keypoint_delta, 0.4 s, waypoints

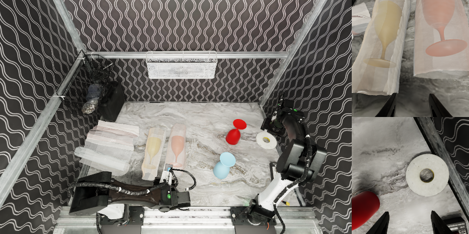R 516 768 516, 10 94 31, 87 6 -49, 59. L -61 823 271, -10 65 75, 97 24 -8, 42. Camera 908, 0 78 63, 100 0 0

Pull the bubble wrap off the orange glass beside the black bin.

R501499507506499507520489513 L501500499500503499493497501
